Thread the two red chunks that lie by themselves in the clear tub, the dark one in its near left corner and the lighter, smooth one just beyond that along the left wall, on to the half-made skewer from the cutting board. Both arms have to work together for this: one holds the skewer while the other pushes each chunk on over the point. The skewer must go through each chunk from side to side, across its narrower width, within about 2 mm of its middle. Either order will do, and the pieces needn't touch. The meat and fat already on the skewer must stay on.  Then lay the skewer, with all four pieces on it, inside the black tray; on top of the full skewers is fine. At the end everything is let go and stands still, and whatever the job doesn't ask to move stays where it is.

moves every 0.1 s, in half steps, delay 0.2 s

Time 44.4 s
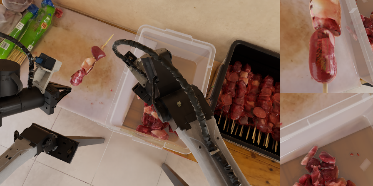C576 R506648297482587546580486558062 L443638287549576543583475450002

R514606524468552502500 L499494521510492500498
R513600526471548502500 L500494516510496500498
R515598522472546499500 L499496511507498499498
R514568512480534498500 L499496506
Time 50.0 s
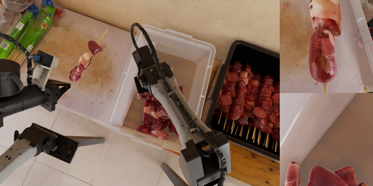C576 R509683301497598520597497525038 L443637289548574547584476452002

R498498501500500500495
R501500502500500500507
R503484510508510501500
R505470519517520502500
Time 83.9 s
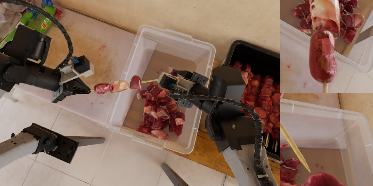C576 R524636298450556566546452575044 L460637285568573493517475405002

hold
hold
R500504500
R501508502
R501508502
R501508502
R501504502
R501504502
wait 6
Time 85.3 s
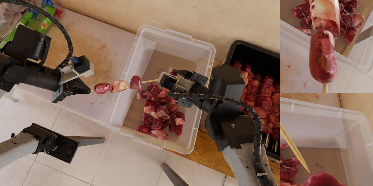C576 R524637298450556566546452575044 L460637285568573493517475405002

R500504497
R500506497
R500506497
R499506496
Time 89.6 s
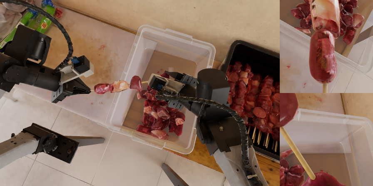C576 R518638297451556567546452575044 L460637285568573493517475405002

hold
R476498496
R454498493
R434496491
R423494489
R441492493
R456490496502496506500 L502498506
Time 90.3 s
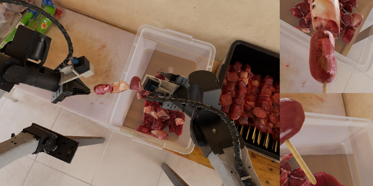C576 R512638296454558567547452574044 L460638284567573492517474405002

R472490499502496506500 L504498505
R481492502502496503500 L504498505
R487496503 L502498503
R488498501
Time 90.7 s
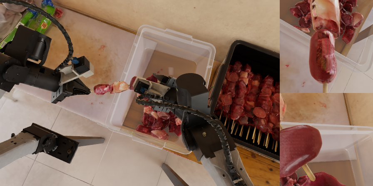C576 R508637295452556567547451574044 L460637284568573493517475405002

R491500502
R493500501
R494500502
R495500504
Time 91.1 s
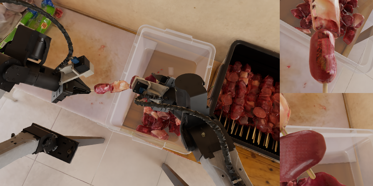C576 R507637295452556567547451574044 L460637285568573493517475405002

R497500502
R497500502
hold
hold
hold
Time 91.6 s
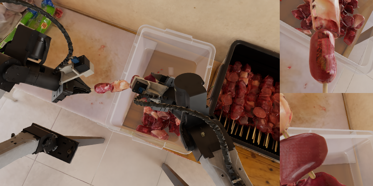C576 R507637296451556567546451574044 L460637285568573493517475405002

hold
hold
hold
R502504499498500501525
R502504499498500501525
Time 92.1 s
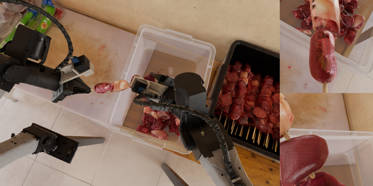C576 R506637296451556567546451574044 L460637285568573493517475405002

R504504502500502500515
R508504504
R508504504
R508504504
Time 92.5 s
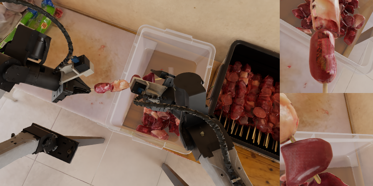C576 R505636295449555566545452575068 L460637285568573493518475405002

R517486486
R525466467
R507454454504488486500
R487446444512472473500
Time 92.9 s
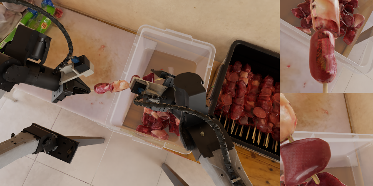C576 R506634294449555566545452575068 L460638285568573493518474405002

R454464455517454456495
R430486463519440447495
R426514477517440444491
R433542492512446444494
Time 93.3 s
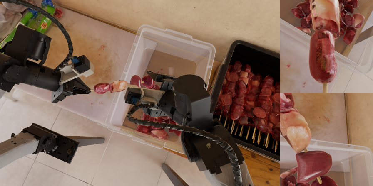C576 R496623289443555561520437575062 L460638285568573493518474405002

R451564503507464457500
R466566512502478470500
R476560519501490482500
R477550529501496489500
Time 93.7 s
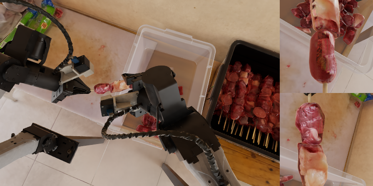C576 R486630290443563552495433574058 L460637285568573493518475405002

R482528522502498493500
R491510515505500496500
R499496508
R502494506
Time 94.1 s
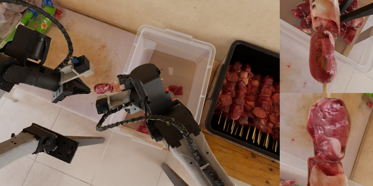C576 R483637293444566551491435575058 L460637285568573493518475405002

R502496503503500498495
R501498502502500496495
R501498502502500496491
R502500499500500497491
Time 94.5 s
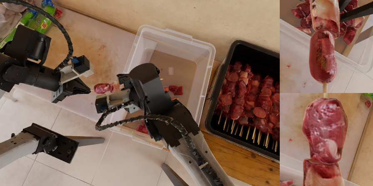C576 R483636293444565552491433574052 L460637285568573493518475405002

R502504496499500498491
R502506496499500498491
R503506498499500498491
R502504499499500498491
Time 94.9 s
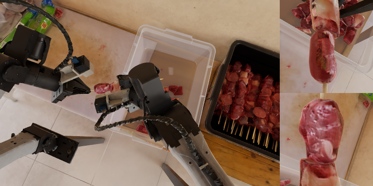C576 R483636293445565552490433574039 L460637285568573494517475405002

R500502500500500500491
R500500500500500500491
R500500500500500500491
R501500502500500500491
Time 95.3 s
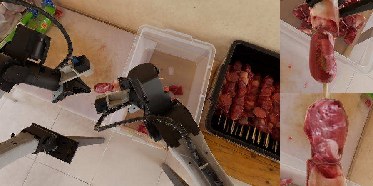C576 R483636293445566552490433574032 L460637285568573494517476405002

R500500500500500500491
R500500500500500500495
R500500500500500500495
R500500500500500500495
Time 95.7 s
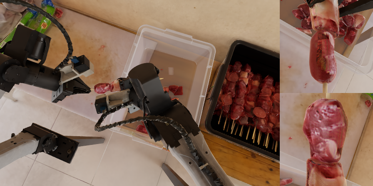C576 R483636293445566552490433574030 L460637285568573494517476405002

R500500500500500500506
hold
hold
L500500500500500500526
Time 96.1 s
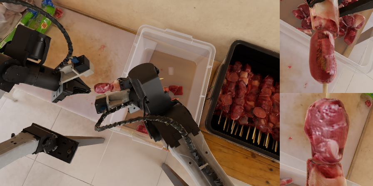C576 R483636293445566552490433574030 L460637285568573494517475405002

L500500500500500500526
L500500500500500500518
hold
hold
hold
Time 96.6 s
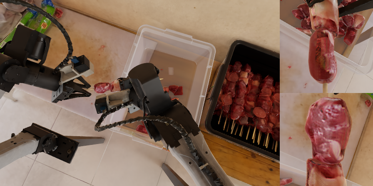C576 R483636293445566552490433574030 L460637285568573494517475405027

L485486504502498493500
L471470505503496485500
R527496505500504500500 L461454505504494479500
R556490509500508497500 L461444503506496475500
R598482512499514496500 L478452497507502479500
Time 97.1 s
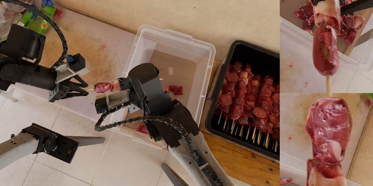C576 R484636293446566552490433574030 L455634286572569497520474406027

R632474513501518494500 L492468493504506486500
R651462501499520496500 L501482489504506492500
R651458491499520498500 L502486496502504496500
R649464476496518501500 L500488500
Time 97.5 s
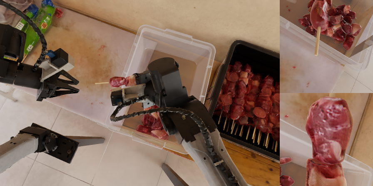C576 R502635298454568557496434575030 L454631286577564497518474405027

R650478468491518502500 L500488500
R653486461488520501500 L500490503
R650490458487520503500 L500496503
R647490453487520506500
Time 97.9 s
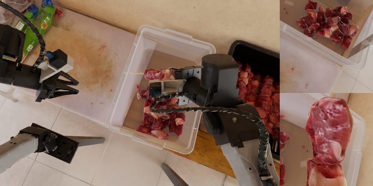C576 R533630297466569563509435576030 L454629286577563497516475405027

R645490452485520507500
R644484453488518507500
R642474457491518507500
R638474462491518507500
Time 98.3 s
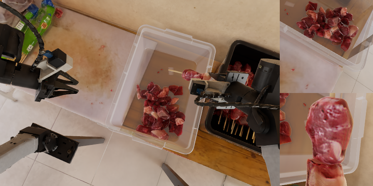C576 R562630292476573564523441577030 L454629286577563497517475405027

R636486466487518510500
R636500466483518511500
R635506465483518511500
R621524463481516515500
